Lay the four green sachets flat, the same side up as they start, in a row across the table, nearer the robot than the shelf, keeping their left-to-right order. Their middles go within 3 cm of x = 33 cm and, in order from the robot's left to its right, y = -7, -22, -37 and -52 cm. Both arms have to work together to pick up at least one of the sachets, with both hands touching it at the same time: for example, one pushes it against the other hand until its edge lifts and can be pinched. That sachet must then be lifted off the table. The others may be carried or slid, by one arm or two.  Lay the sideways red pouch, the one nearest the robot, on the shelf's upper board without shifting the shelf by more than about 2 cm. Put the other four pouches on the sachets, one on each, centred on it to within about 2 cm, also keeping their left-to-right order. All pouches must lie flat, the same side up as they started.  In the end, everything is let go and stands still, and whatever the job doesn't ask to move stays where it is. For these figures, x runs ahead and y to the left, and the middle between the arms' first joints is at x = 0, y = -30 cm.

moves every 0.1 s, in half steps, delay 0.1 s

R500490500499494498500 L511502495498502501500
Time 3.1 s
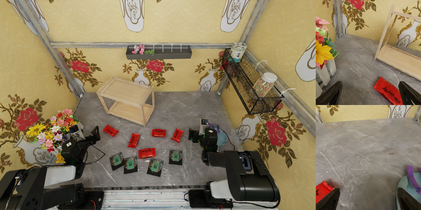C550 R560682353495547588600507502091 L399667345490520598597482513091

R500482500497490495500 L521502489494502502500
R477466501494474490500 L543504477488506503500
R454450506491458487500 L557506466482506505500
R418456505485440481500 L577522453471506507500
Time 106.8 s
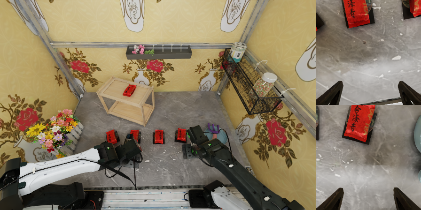C550 R546676312498594533599498512080 L461676304507594532599498484090

R515512426484482501500 L477512467489500509500
R509510444487486501500 L483510477491500508500
R506508458488490500500 L486510483493500507500
R503508472491492501500 L489510486495500508500
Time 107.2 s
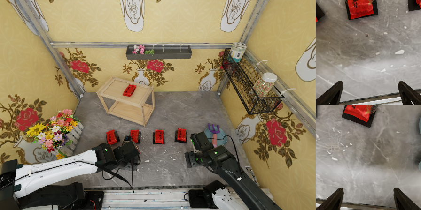C550 R547677305496596529598498518080 L460676302507595529599497485090

R500508478491494501500 L487510487495500508500
R501506483494496502500 L487508487495502508500
R499504484495496503500 L487508487495502508500
R500504486495496503500 L488508489495502508500
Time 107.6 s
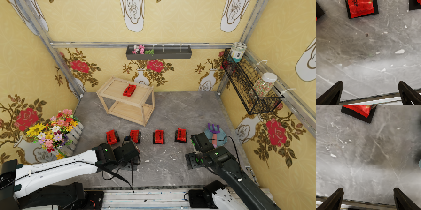C550 R548677304497596528598498519080 L460676302507595529599497485090

R500504486495498503500 L488508489495502508500
R500504486 L488508489495502508500
R499504487 L488508489495502508500
R499504487 L488508489495502508500
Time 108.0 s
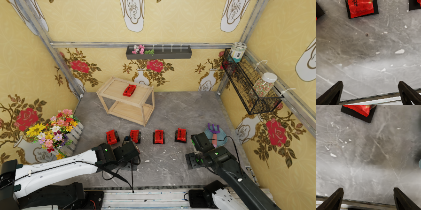C550 R548677304497596528598498519080 L460676302507595529599497485090

R499504487 L491508489497502507500
R499504487 L492508491497502507500
R499504487 L496506493
R499504487 L496504498
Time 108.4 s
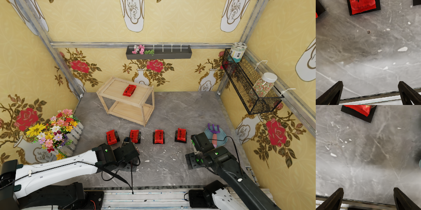C550 R548677304496596527598498519080 L459677301505596528599499485090

R501502490 L499504498
R501502494
hold
hold
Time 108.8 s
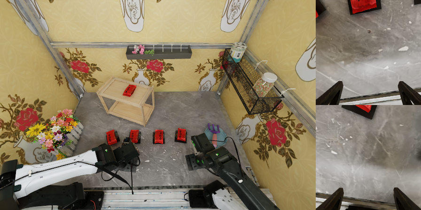C550 R548678302495597526598499520080 L459677300505596528599499485090

hold
hold
hold
hold
hold
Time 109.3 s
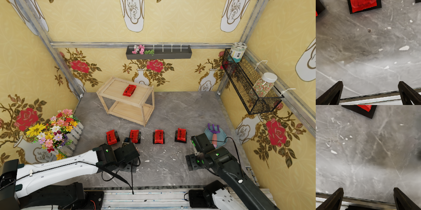C550 R548678302495597526598499520080 L459678300504596527599500484090

hold
hold
hold
hold
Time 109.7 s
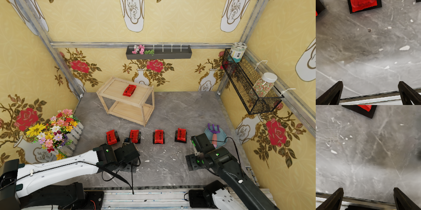C550 R548678302495597526598499520080 L458678300504596527599500484090

hold
hold
hold
hold
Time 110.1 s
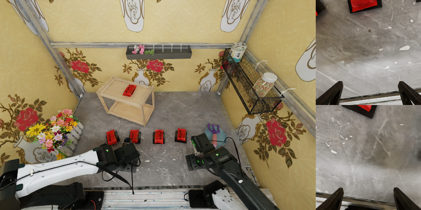C550 R548678302495597526598499520080 L458678300504596527599500484090

hold
hold
hold
hold
